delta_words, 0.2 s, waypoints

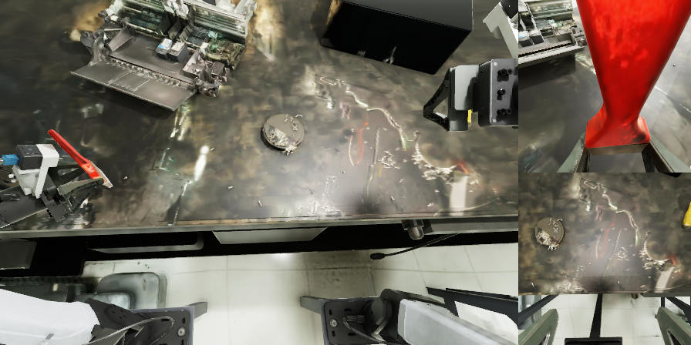R 282 269 216, -1 89 45, 100 -1 4, 92. L -326 486 210, 70 36 62, 67 -2 -74, 47. Camera 568, 3 91 41, 100 -3 0

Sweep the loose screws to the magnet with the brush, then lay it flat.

R right 0 tipaway 0 L left 1 up 1 tipaway 0 close 46
